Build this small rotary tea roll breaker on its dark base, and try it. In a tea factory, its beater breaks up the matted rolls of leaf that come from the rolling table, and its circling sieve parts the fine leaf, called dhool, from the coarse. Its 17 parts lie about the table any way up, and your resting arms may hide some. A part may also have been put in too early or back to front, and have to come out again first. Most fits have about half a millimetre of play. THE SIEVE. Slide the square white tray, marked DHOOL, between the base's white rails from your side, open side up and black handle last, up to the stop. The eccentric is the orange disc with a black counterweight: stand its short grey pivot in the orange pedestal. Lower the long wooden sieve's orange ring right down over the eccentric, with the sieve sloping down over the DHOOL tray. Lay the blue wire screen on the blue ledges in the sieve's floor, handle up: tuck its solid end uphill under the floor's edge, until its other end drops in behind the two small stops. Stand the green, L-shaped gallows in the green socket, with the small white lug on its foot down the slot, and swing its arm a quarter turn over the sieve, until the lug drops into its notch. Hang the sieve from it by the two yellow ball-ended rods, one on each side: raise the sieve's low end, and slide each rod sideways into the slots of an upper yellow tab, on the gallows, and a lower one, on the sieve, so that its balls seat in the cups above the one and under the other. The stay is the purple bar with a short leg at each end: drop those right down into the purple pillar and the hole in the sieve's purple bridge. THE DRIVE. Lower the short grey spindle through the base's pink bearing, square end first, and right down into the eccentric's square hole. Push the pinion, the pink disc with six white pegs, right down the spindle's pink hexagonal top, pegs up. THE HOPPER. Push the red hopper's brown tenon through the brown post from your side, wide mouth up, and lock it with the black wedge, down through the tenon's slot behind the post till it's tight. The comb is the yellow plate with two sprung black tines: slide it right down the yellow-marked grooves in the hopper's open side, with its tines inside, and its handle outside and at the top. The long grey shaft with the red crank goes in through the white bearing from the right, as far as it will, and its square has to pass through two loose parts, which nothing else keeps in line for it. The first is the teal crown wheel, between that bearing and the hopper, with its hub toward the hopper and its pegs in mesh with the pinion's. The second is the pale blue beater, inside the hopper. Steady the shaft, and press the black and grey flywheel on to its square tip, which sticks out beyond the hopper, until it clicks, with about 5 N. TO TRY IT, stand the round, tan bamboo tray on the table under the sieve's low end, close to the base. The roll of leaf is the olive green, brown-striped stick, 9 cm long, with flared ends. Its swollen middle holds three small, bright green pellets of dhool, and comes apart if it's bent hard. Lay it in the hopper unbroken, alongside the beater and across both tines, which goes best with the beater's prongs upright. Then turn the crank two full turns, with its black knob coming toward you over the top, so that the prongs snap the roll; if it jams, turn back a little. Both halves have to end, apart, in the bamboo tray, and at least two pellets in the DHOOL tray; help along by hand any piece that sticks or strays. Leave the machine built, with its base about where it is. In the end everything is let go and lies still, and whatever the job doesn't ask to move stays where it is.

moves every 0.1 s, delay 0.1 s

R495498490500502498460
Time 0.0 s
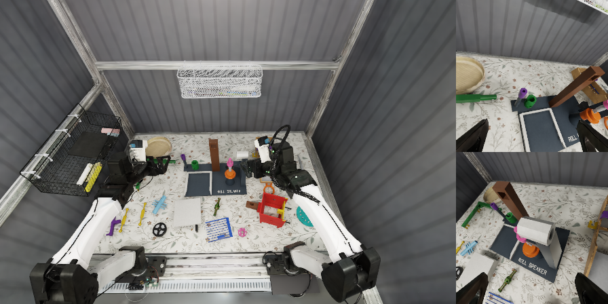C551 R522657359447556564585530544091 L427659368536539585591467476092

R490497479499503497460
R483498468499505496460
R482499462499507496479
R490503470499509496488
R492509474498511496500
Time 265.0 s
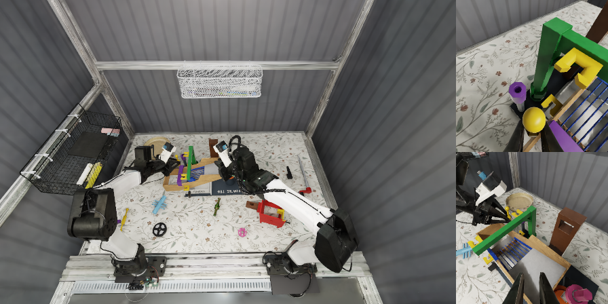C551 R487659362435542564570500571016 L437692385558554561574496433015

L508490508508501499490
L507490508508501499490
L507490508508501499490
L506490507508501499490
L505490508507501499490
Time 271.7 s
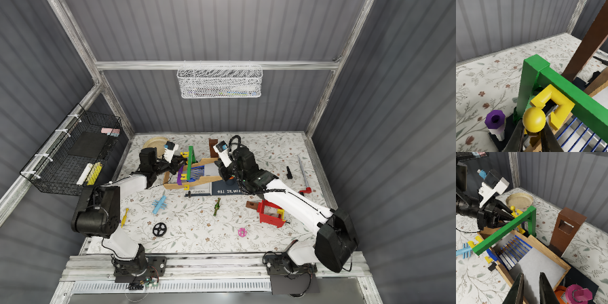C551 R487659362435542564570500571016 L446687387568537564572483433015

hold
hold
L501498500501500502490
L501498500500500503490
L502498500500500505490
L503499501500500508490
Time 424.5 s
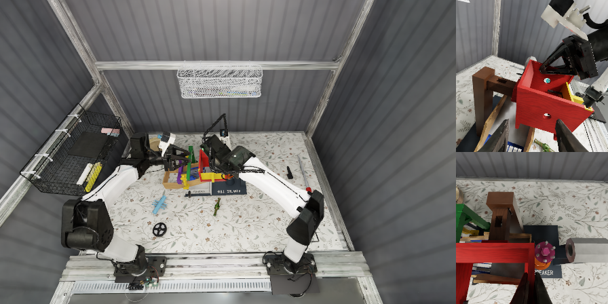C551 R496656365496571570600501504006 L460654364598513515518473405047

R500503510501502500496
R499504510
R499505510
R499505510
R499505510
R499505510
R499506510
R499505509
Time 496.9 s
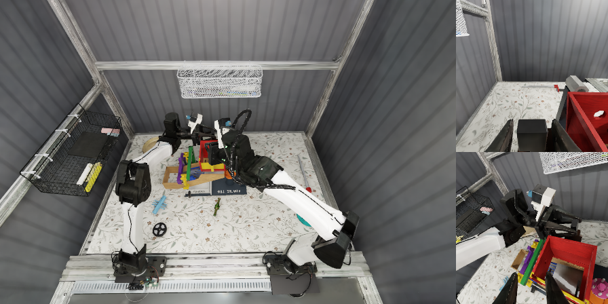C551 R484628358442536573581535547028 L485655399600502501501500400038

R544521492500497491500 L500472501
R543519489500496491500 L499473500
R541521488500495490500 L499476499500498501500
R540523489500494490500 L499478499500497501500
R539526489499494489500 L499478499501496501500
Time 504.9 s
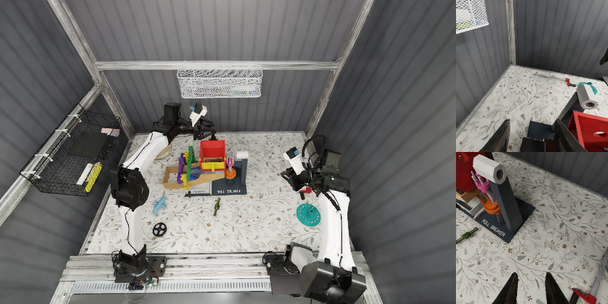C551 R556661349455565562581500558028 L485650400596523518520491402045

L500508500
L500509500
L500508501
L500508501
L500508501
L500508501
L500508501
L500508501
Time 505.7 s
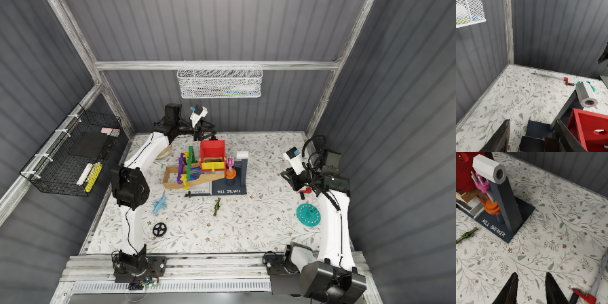C551 R557661349455565562581500558028 L486649400596522517519492402045

L499508502497499501500
L499508502497499501500
L499503502497499501500
L499497502497499501500
L499491502498498502500
L499485501498497502500
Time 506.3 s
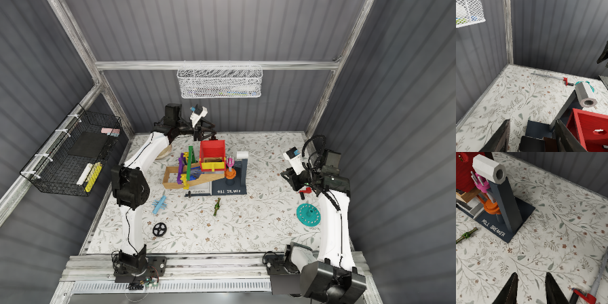C551 R557661349455565562581500558028 L486650400596523516519490402045

L498478500498492504500
L498471500499487506500
L498466499500482507460
L498461497500479508460
L496458496502476509474
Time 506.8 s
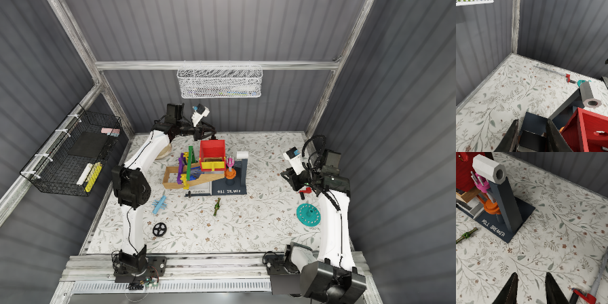C551 R557661349455565562581500558028 L485651403590534528534486407007

L496458491500477508492
L497459489500477508500
L492460493501475507500
L500500500500500500500
L500500500500500500500
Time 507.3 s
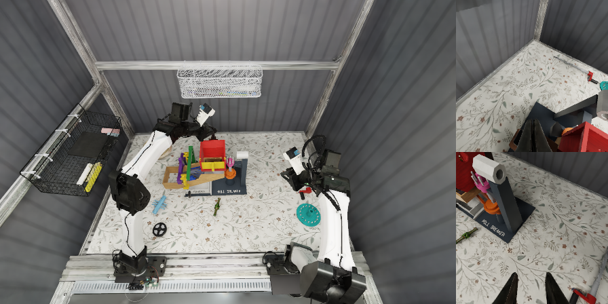C551 R557661349455565562581500558028 L487652400577549541553486416000

L501498500
L499495501
L497496502
L497496502
L497496502
L497495502
L497495502
L498497501
L500499500500500500500
L501500500
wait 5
L499498500500496501500
L497496499500492503500
L496493499500489505500
L494492498499486506500
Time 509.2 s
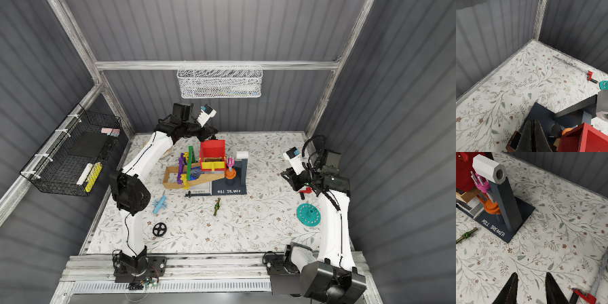C551 R557661349455565562581500558028 L488652400577549541553487416000

L492489497499485505500
L491486497499484505500
L489484496499484505500
L488482495500484504500
L487480495500484504500
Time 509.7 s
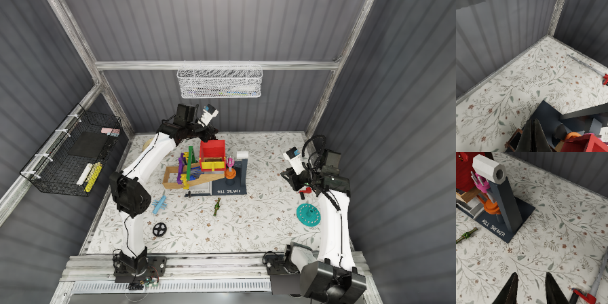C551 R557661349455565562581500558028 L487653400566555552566492425000

L487479494500484504500
L486478494500484504500
L485476494501485503500
L485475494501485503500
L485474494502485503500
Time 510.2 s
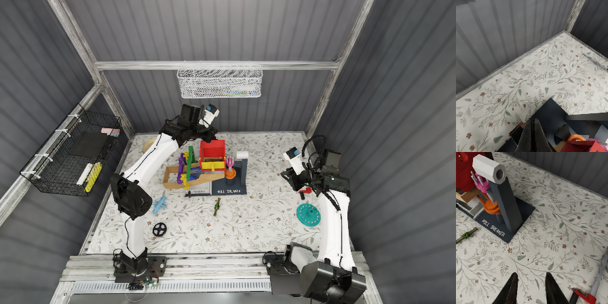C551 R557661349455565562581500558028 L486653400554560559576495435000

L485474494502485503500
L486475495503485502500
L489478495503488501500
L492481496504491499500
L493483496504494498500
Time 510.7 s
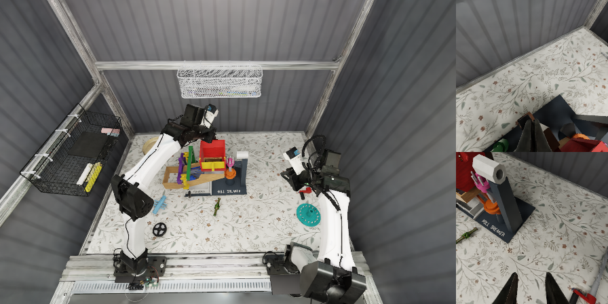C551 R557661349455565562581500558028 L484653399541564565585501447000

L494483496503496497500
L494482496503497497500
L494482496503498497500
L495482496503498498500
L495483496503498498500
L495482496503498498500
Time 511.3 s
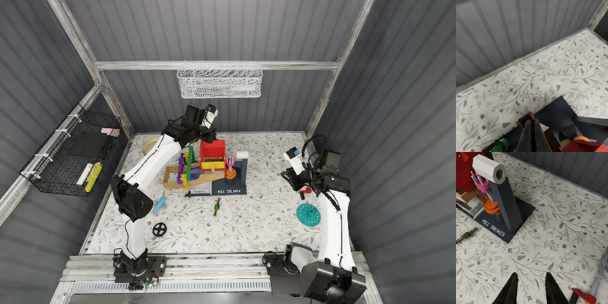C551 R557661349455565562581500558028 L483653399539563567586501449000

L495483496502498497500
L497483496503499497500
L500483498503500497500
L502484500504501497500
L503486502504501497500
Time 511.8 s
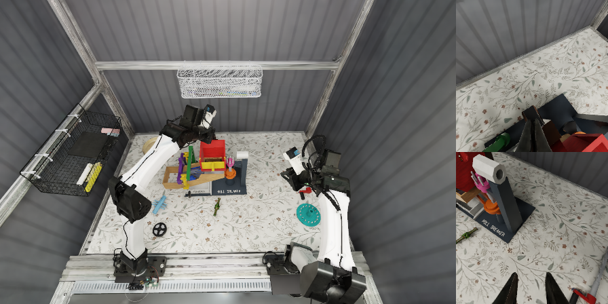C551 R557661349455565562581500558028 L481652398537564567587501451000

L503488502504501497500
L503488502504501497500
L503490502503501498500
L503494502
L503498502
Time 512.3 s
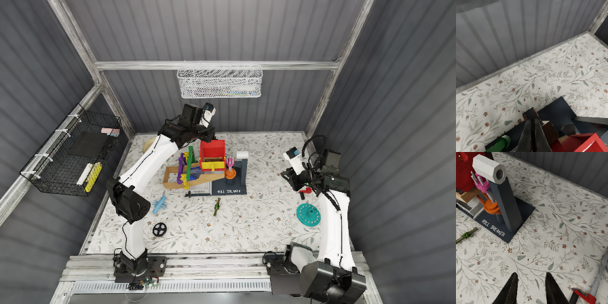C551 R557661349455565562581500558028 L481648398538562569587501451000

L502500502
L501503502
L501505501
L501505501
L501505501
L501505501
L501505501
L501505501
L500505501
L501508502
L501511502500499500500
L501514501
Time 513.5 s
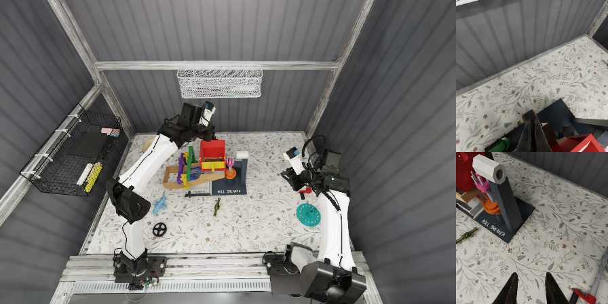C551 R557661349455565562581500558028 L482647398539560569587501450000

L500517500
L499511499
L499503498
L498505496
L497509494498499500500
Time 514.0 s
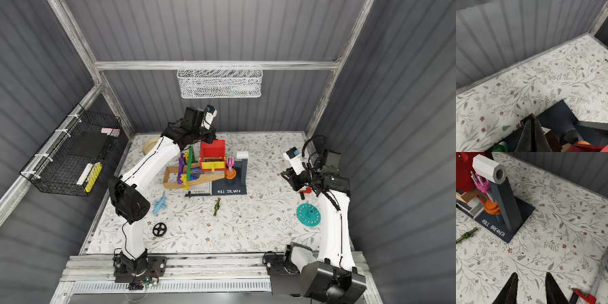C551 R557661349455565562581500558028 L483652400539560570587501450000

L497509494
L496512493496499502500
L496515493496499502500
L496515493496499502500
L495517492495499503500
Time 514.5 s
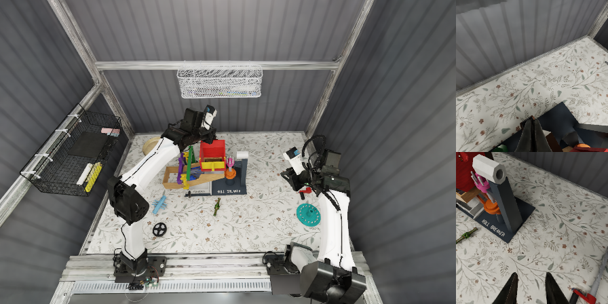C551 R557661349455565562581500558028 L483652400540558571587501451000

L495521492494499503500
L495521491494499503500
L495520491493499503500
L495520491493499504500
L495520491493499504500
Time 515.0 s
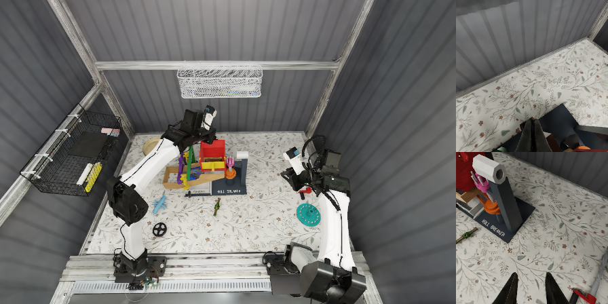C551 R557661349455565562581500558028 L483652400540557572587500451000

L495520491493499504500
L495520491493499504500
L495520491493499504500
L496519492493500504500
L496518492493500504500
L496518492493500504500
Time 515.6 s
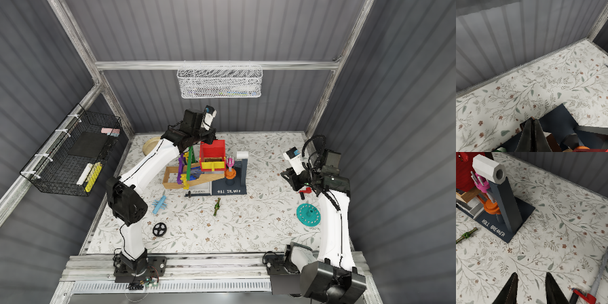C551 R557661349455565562581500558028 L483652400541556572587500451000

L496518492493500504500
L496517493493500504500
L497517494494500504500
L498517495494500503500
L498517495494500503500
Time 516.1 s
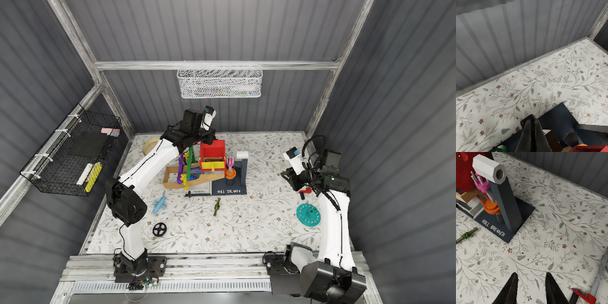C551 R557661349455565562581500558028 L482652399540557572587500451000

L498517495494500503500
L498517495494500503500
L498517495495500503500
L498517495495500503500
L498517496495500503500
L499517498495501503500
L499516498495501503500
L499516498495501503500
L500516498495501503500
R507509495498503499516 L500510499496500502500
R515517490497507498516 L500503500498500501500
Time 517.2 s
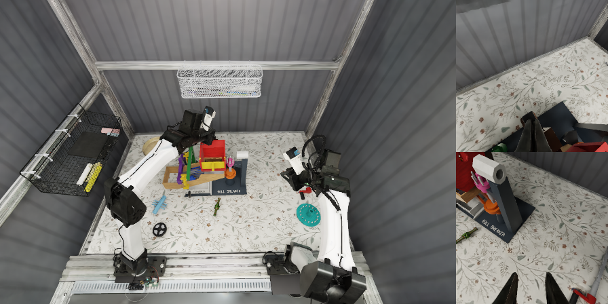C551 R557661349455565562581500558035 L482652399540557572587500451000

R523527485495510496509 L500498500499500500500
R528532482495512495500 L500493501500500500500
R528531483495511495500 L501489501502500499500
R528532483494511495500 L497483496
R528531484494510494500 L495477491503500498500
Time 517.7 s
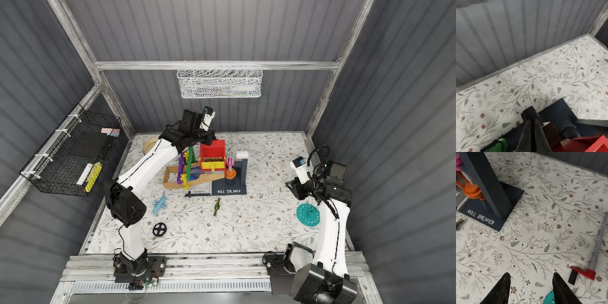C551 R565671342466570563589502546044 L481653398539560570588500452000

R527531484494509494500 L493473486503500498500
R528531483494509495500 L495473490505500497500
R528532482494510495500 L499468497508501496500
R527531483494509495500 L502469501509501495500
R527531482494509495500 L504470504509501495500
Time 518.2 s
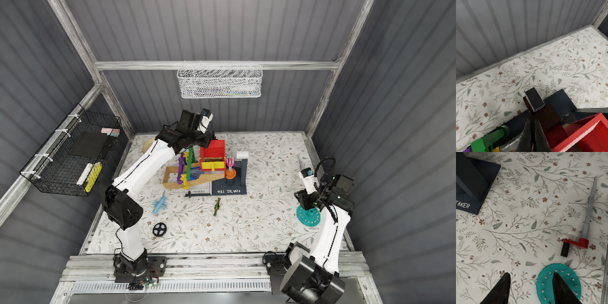C551 R576684336479577561595502531044 L478653393536565567588500453000

R528531483494509496500 L504470504509501495500
R525529484494507496500 L504470504509501495500
R524529485493506497500 L504470504509501495500
R522527486494506498500 L504471504509501495500
R516521489495504498500 L504473504509501495500
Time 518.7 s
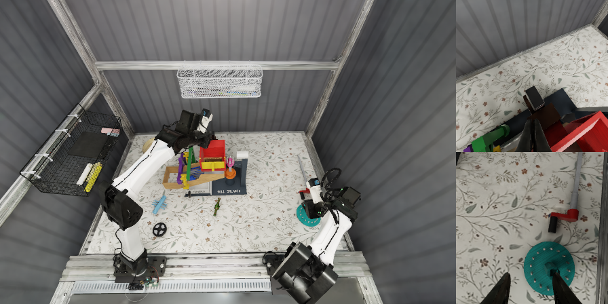C551 R587694329489582557598501518044 L478653393536565567588500453000

R513519490495503498500 L504473506509501495500
R512516491496503499500 L504475507509501495500
R512517490496503500500 L504479507508501496500
R509515491496503500500 L504485507506501497500
R506513493497501500500 L502490505504500498500
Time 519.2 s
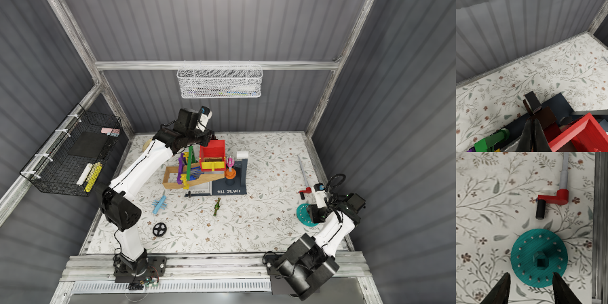C551 R593700326494584554599500511044 L479648393538560570588500452000

R505511494497501500500 L501495503
R505512493497502501500
R504512493496502501500 L499502500
R503512493496501501500 L499503500
R503512493497501501500 L499503500
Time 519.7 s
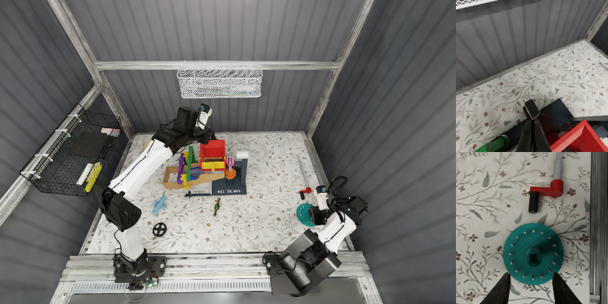C551 R595703324496585552600500509044 L479646394540557572588500452000

R502511494497501501500 L499503500
R500508495 L499503500
R499506496 L499503500
R498505496 L499503500
R498505496 L499503500
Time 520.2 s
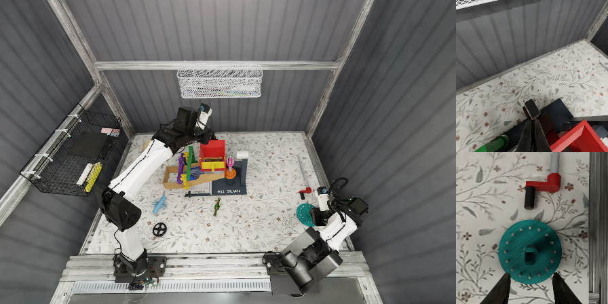C551 R597704324497586551600499507044 L479646394540557572588500452000

R498505496 L500503500
R497505497 L500503500
R497504497 L500503500
R498502498 L500503500
R498501499 L500503500
